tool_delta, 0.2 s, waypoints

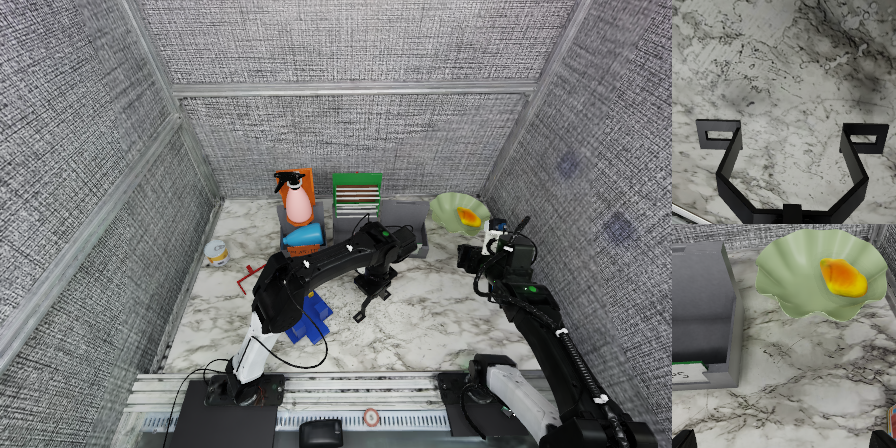R 382 642 459, 7 52 85, 99 6 -12, 79. L 98 727 378, 3 100 0, 77 -3 63, 8. Camera 856, -1 75 66, 100 2 0

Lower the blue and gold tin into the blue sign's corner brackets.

R465532503497490500499 L498501527503501499492
